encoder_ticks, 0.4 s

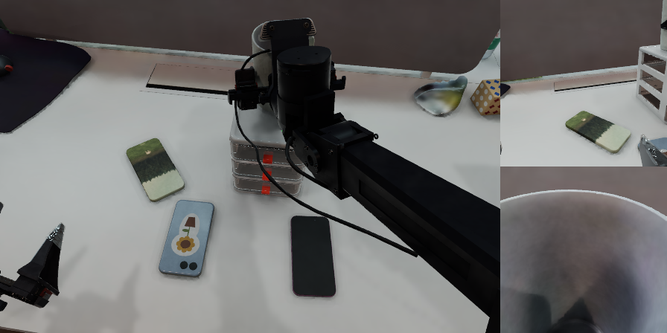R joints 32 116 91 10 15 3, 549 -26 221, 93 26 -27, 27 -96 0, 79. L joints 0 0 1 4 10 3, 247 273 178, 98 -18 3, -18 -98 -4, 87. Camera 74 -48 601, 58 8 -81, 14 -99 0
2408,3365,3082,2162,2221,2082,79,2045,2048,2055,2096,2167,2079,87

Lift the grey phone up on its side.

2410,3367,3082,2160,2227,2082,88,2045,2048,2055,2096,2167,2079,87
